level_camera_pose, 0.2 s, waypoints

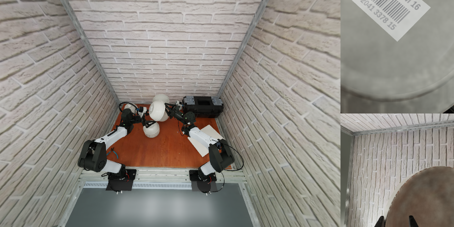R -28 482 472, -81 -36 47, -36 93 9, 24. L -119 585 452, 98 1 21, 21 -3 -98, 93. Camera 877, 1 77 64, 100 -1 0
R493620368419464547464593509024 L470646363598501521521497402093

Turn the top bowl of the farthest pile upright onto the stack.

R489629370425472560461592495024 L470636365599492513514506401093
